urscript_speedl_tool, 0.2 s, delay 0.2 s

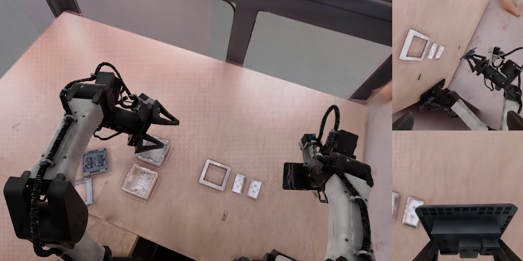R 317 725 223, 1 97 25, 100 0 -3, 55. L -64 616 308, 88 47 -6, 46 -84 29, 93. Camera 839, 2 89 46, 100 -2 0

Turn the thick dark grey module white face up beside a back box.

speedl(in_tool([0.061, -0.286, 0.000, 0.96, 0.93, 0.00]), a=5) # right
rq_move(143) # right
speedl(in_tool([-0.004, 0.003, -0.002, -0.02, -0.01, 0.02]), a=5) # left
rq_move(0) # left
